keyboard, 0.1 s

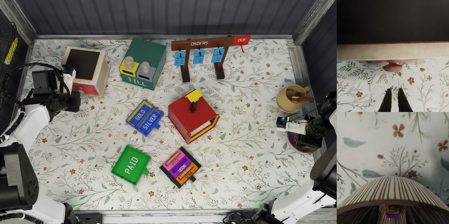R 485 893 281, 0 100 -1, 35 2 94, 34. L -329 846 420, 9 84 54, 99 -1 -16, 8. Camera 928, 1 92 40, 100 -1 0

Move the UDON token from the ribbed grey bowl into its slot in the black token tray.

R> f2 x1
